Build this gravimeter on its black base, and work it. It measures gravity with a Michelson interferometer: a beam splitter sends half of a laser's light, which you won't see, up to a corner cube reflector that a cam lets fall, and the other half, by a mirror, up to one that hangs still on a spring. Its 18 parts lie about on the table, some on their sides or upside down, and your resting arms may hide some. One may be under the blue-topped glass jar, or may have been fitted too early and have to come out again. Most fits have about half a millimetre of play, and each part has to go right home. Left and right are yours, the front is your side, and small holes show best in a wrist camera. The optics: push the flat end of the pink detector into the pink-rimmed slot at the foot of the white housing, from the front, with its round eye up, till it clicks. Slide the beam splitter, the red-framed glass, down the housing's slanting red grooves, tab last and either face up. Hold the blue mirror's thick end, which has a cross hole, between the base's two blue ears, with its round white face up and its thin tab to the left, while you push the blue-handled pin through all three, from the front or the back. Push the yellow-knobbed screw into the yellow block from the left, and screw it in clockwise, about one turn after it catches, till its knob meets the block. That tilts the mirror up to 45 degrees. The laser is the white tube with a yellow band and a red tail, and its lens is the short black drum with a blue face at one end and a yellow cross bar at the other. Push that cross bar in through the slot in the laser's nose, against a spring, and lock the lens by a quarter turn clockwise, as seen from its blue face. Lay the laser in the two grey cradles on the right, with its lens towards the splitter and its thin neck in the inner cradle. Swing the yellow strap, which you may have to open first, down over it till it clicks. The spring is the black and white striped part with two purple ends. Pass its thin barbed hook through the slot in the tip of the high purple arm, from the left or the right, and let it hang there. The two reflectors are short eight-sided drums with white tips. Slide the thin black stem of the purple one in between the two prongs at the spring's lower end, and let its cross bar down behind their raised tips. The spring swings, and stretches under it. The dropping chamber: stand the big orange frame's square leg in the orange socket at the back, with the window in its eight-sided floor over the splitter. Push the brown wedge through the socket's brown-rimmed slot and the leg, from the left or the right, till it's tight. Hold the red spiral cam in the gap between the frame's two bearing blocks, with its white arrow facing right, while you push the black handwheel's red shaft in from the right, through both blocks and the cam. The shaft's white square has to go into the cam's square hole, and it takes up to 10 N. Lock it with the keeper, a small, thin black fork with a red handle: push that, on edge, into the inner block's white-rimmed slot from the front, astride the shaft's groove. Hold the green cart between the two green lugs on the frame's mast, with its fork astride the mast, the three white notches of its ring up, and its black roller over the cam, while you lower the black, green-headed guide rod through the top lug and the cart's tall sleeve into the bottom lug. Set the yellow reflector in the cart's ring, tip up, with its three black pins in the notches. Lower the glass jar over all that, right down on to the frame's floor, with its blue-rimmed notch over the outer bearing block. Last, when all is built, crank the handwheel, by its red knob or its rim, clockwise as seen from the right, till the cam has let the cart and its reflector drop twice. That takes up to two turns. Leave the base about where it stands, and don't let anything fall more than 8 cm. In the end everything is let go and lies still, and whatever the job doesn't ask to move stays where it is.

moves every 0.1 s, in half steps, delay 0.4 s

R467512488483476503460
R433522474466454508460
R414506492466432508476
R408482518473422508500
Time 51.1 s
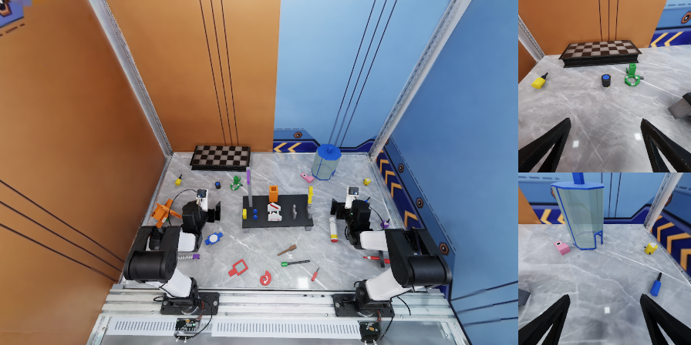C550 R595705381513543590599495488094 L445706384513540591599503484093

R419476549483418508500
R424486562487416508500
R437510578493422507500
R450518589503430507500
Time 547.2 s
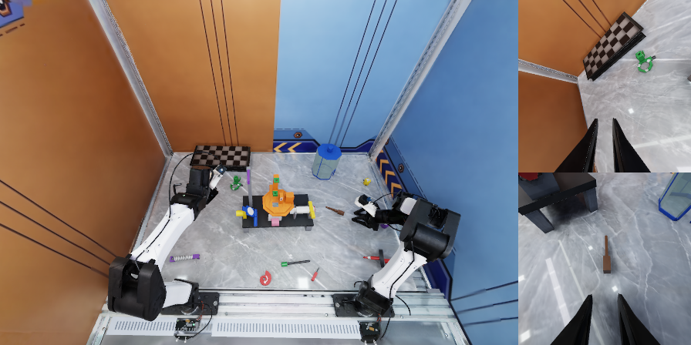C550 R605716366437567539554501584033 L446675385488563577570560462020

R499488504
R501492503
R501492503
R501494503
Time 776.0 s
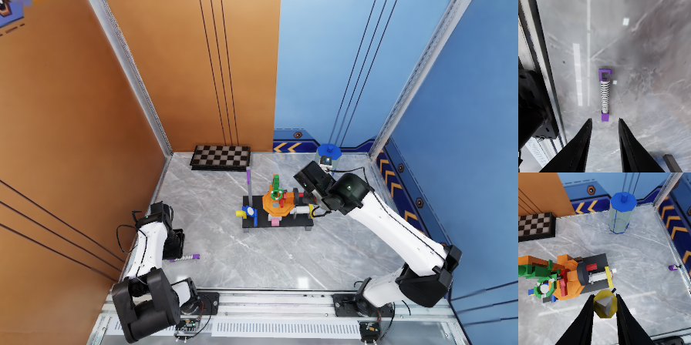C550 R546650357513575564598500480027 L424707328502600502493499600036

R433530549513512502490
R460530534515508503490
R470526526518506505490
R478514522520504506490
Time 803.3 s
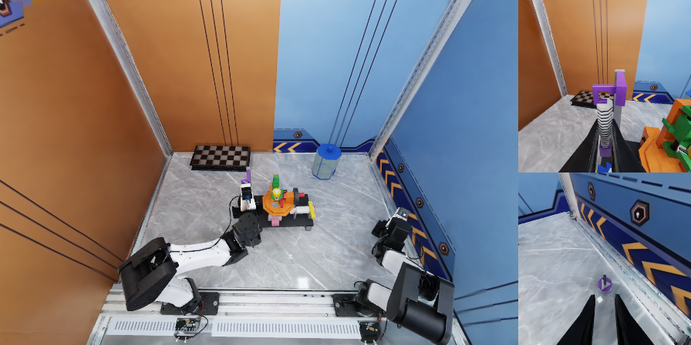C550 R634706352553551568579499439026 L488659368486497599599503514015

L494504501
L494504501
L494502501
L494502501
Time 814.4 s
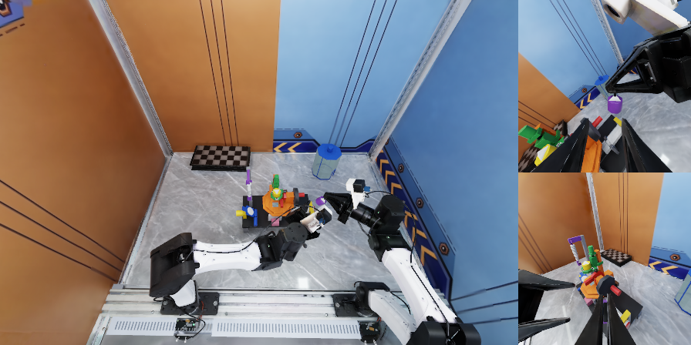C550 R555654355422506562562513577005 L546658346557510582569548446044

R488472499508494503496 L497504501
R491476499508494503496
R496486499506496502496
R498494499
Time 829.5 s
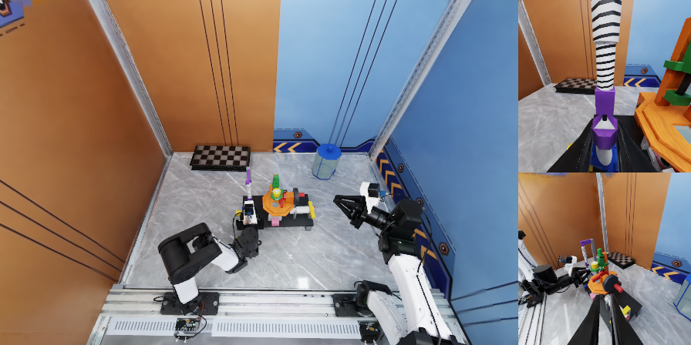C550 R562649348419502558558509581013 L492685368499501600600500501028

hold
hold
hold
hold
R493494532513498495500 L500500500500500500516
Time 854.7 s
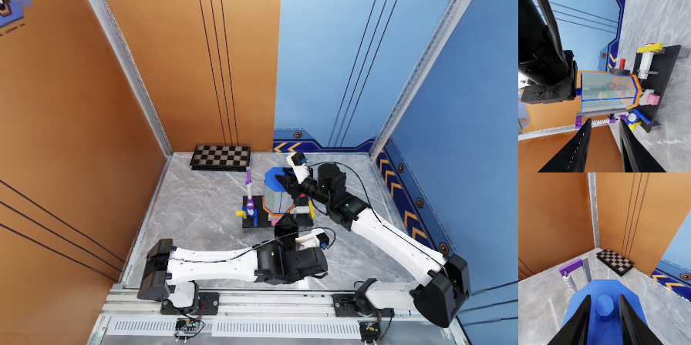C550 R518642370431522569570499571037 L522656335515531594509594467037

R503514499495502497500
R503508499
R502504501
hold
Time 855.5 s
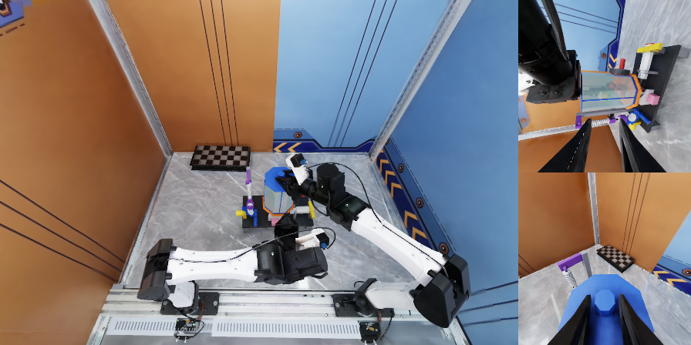C550 R518644370431526568570500571037 L522656335515531594509594467037

R546496449486500500500
R550502440473500501500
R545500444451506515500
R539498449433512527500
R540480462425524546500
R544466467426532559500
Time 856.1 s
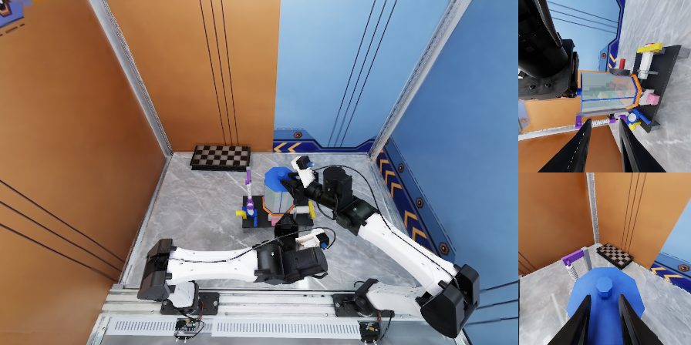C550 R523643365432527568571502570037 L522656335515531594509594467037

R548470475430538568500
R547478481431542574500
R543488490434544576500
R540504498435544579500
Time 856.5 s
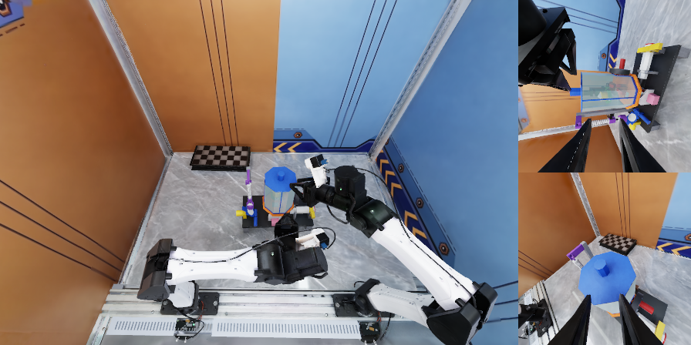C550 R530642359434537565575531559037 L522656335515531594509594467037

R536524507437544578500
R533528520441544581500
R527530528451544580500
R524528536456544579500
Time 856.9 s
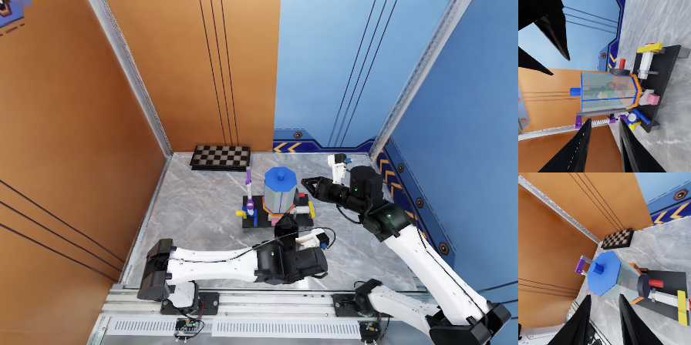C550 R539638357437536569567570525037 L522656335515531594509594467037

R521540541464542572500
R518548548470540566500
R509572547474534550500
R502594547477528535500
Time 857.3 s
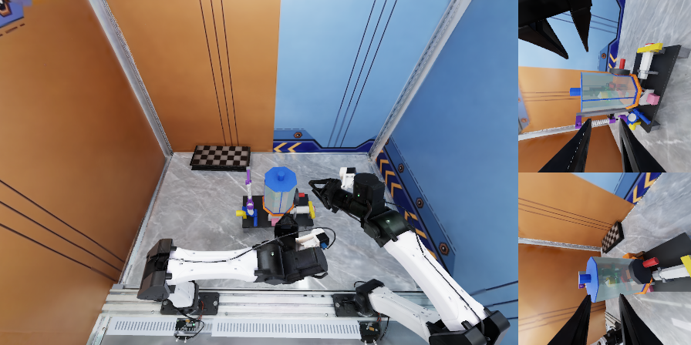C550 R545647360442537572539591484037 L522656335515531594509594467037

R494604537479520517500
R489604524481512507500
R490558518493506503500
R491516513
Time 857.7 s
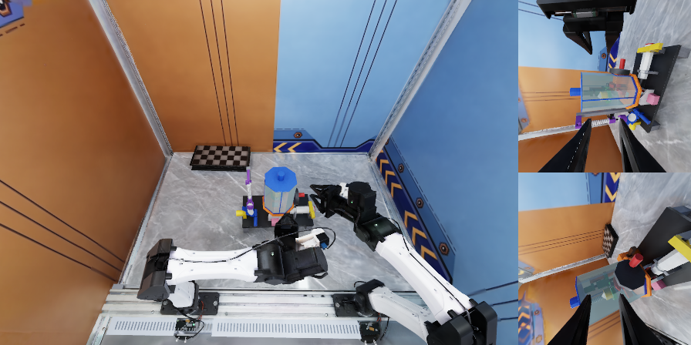C550 R547661364446538575508591459037 L522656335515531594509594467037

R495488511508502503500
R496484509509502501500
R497490508507500500500
R496490507507500500500
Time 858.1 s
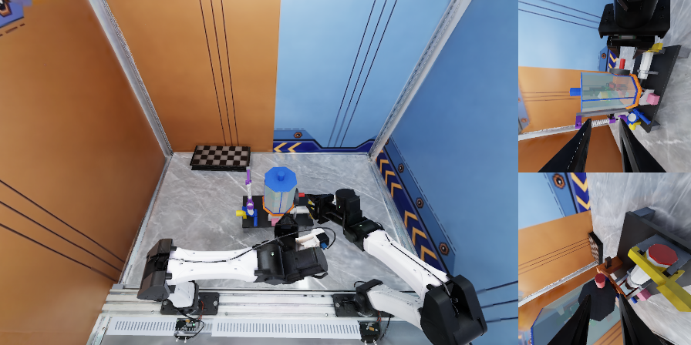C550 R547678367449547572501584446037 L522656335515531594509594467037

R497494505
R498498503
hold
R500506500
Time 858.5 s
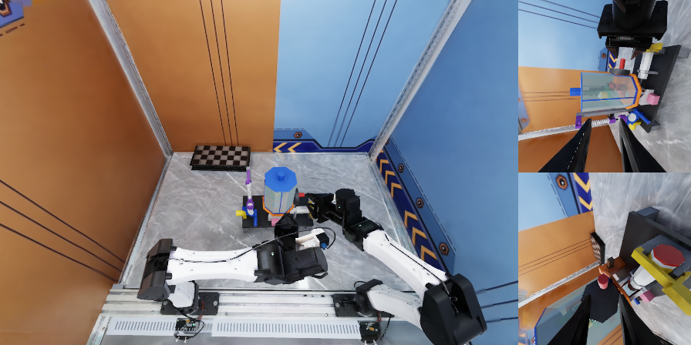C550 R547677368449545574500585448037 L522656335515531594509594467037

R500506500
R501506498
R501506498
R499504497
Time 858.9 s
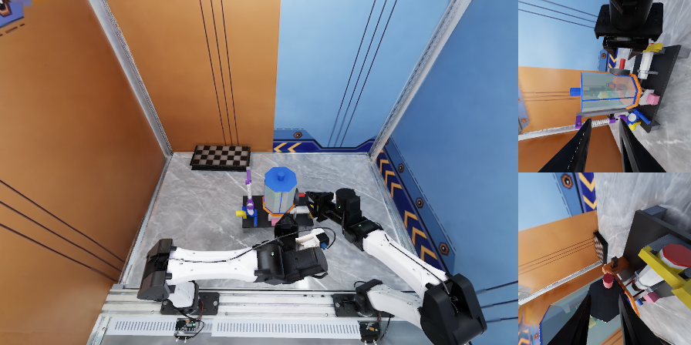C550 R546676368449543575499587450037 L522656335515531594509594467037

hold
hold
hold
R493506510
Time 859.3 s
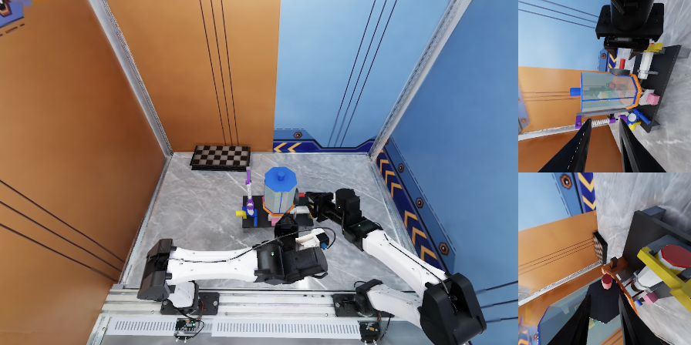C550 R546676368449543575500586450037 L522656335515531594509594467037

R487512520
R482514527
R484504528
R487490527508502503500
R490480522509500504500
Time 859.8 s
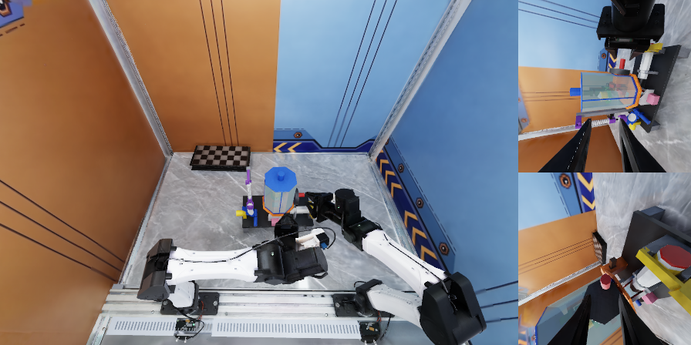C550 R546678369449544574500586449037 L522656335515531594509594467037

R488486521506500502500
R488488521
R485490522
R485488522
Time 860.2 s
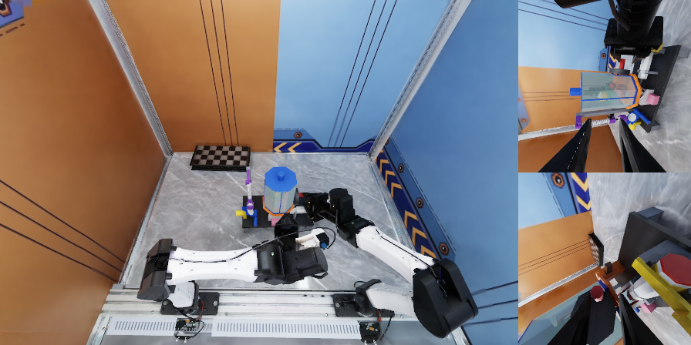C550 R544682371450546574501585448037 L522656335515531594509594467037

R488486521505500503500
R492482516505500503500
R494480513
R495478511
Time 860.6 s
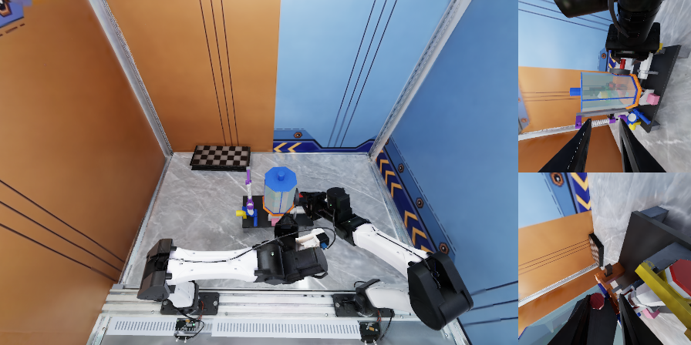C550 R543683373450546574502586448037 L522656335515531594509594467037

R495478511
R495478511
R494480508
R497488505
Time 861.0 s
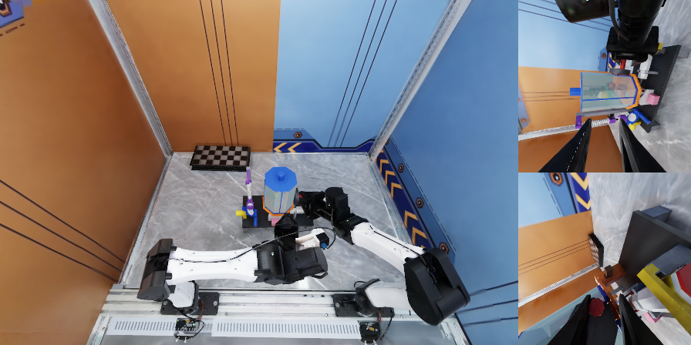C550 R542684374450545574502586449037 L522656335515531594509594467037

R499494502
hold
hold
R500498500500500500495
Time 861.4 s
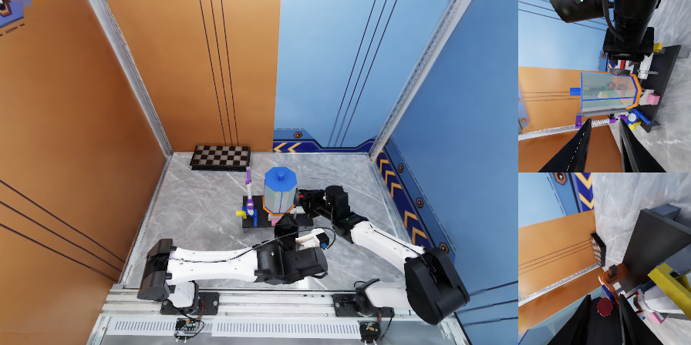C550 R542682376450544574501587450037 L522656335515531594509594467037

R500500500500500500495
R500500500500500500492
R500500500500500500492
R500500500500500500492
R500500500500500500492
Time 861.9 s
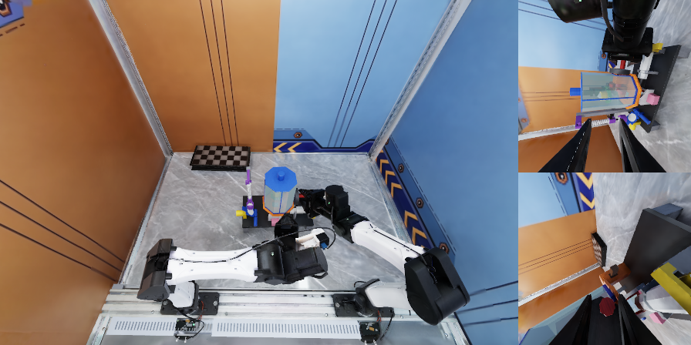C550 R542681376450543575501587450034 L522656335515531594509594467037

R500500500500500500492
R500500500500500500492
R500500500500500500493
R500500500500500500493
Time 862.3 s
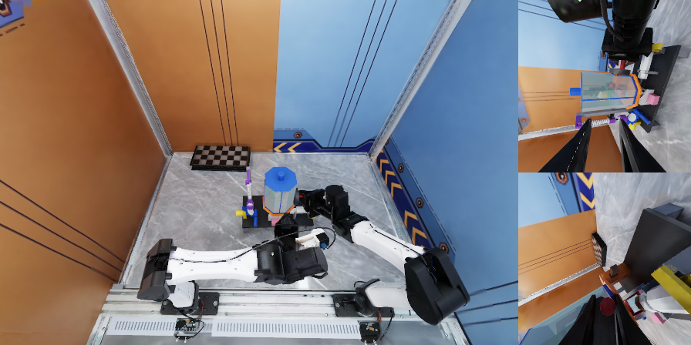C550 R542681376450543575501587450022 L522656335515531594509594467037

R500500500500500500495
R500500500500500500506
hold
hold
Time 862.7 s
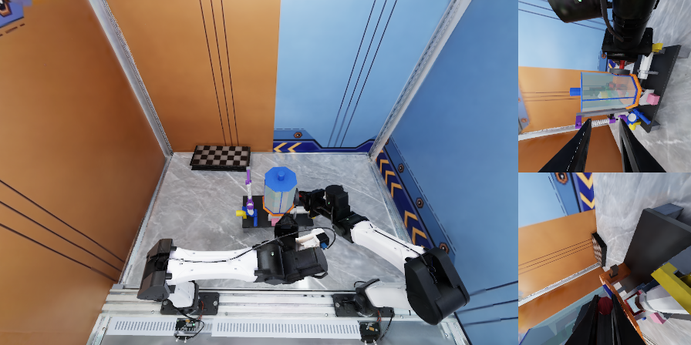C550 R542681376450543575501587450016 L522656335515531594509594467037

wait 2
R499502497
R499502494
R499506490
R498508484
R500510476
R500512468
R500510461
R501504462501498503500
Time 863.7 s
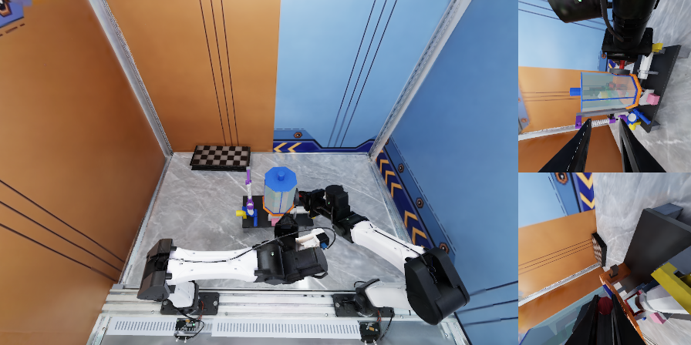C550 R542681376450543575501587450017 L522656335515531594509594467037

R501500469
R500494471
R500488471
R502484472
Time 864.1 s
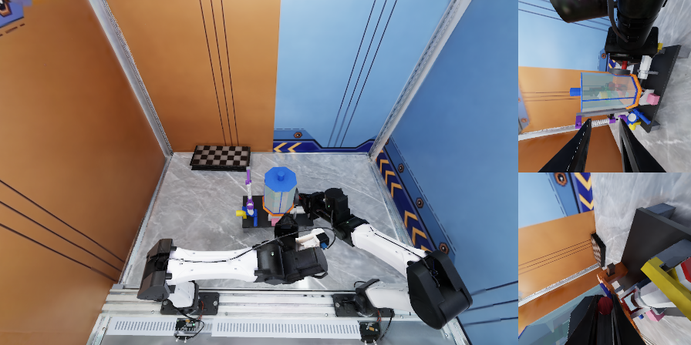C550 R542683373451544575501587450016 L522656335515531594509594467037

R501484477
R501486484
R501488488
R499490490
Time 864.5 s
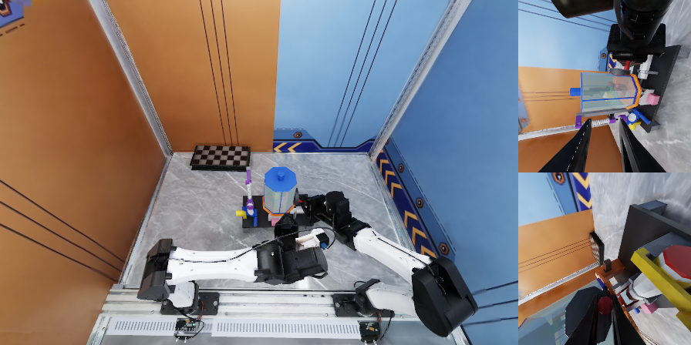C550 R541682370450544575501586450017 L522656335515531594509594467037

R498490492
R500492493
R500490493
R500492493
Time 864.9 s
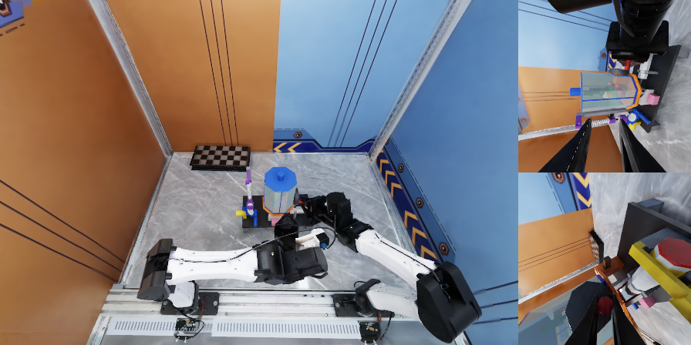C550 R542682368450545574501586449017 L522656335515531594509594467037

R501494496
hold
hold
hold
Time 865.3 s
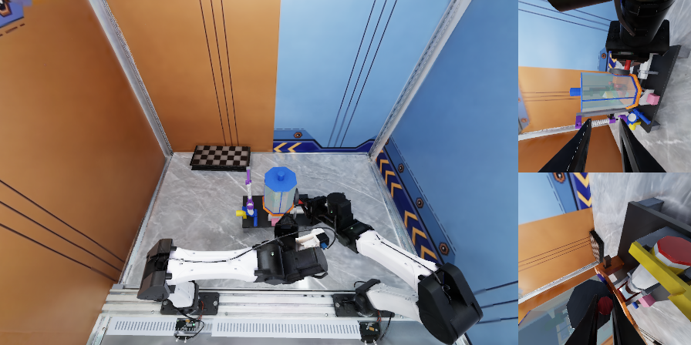C550 R542681368450544574501586450017 L522656335515531594509594467037

hold
R500496500
R501494498
R501488496
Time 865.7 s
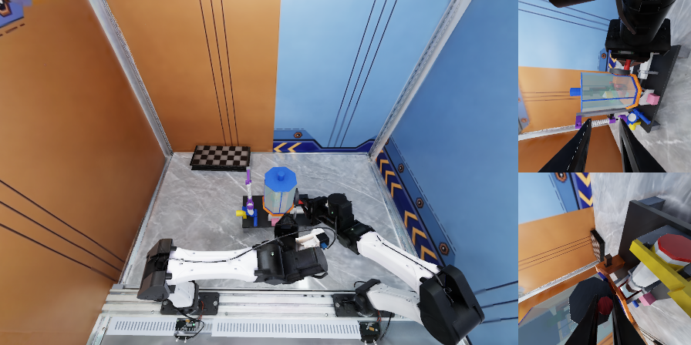C550 R542681367449543575501587451017 L522656335515531594509594467037

R502482494
R501476496
R499472497
R501470506
R502466511497502498500
